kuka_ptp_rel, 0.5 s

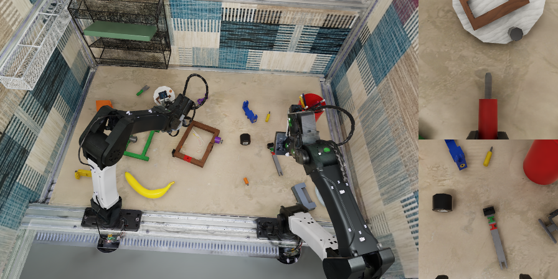R joints 15 51 57 -58 10 12, 239 -267 223, 61 0 -79, 0 -100 0, 50. L joints -32 111 67 -19 -31 -50, 411 150 48, 59 22 -77, 41 -91 5, 13. Camera -184 -28 946, 49 1 -87, 6 -100 2

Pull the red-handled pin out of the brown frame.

R: GRIP(49.9)
L: PTP_REL {A1 0.05, A2 0.07, A3 -0.07, A4 0.04, A5 0.07, A6 -0.04}
L: GRIP(0.0)
